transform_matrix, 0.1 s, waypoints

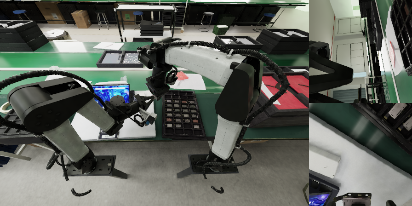R 288 -18 156, 9 8 -99, -82 -56 -12, 48. L 281 -1 138, 57 -82 -1, 8 7 -99, 2. Camera -77 -1 558, 62 -2 -79, -2 -100 1
right matrix: 0.564 -0.821 0.086 0.288 -0.826 -0.559 0.079 -0.018 -0.017 -0.115 -0.993 0.156; gripper: 0.048
left matrix: -0.821 0.083 0.566 0.281 -0.562 0.065 -0.825 -0.001 -0.106 -0.994 -0.007 0.138; gripper: 0.002

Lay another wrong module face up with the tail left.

right matrix: 0.561 -0.822 0.096 0.290 -0.828 -0.555 0.083 -0.018 -0.015 -0.126 -0.992 0.156
left matrix: -0.822 0.070 0.565 0.281 -0.561 0.073 -0.825 -0.002 -0.099 -0.995 -0.021 0.133; gripper: 0.000
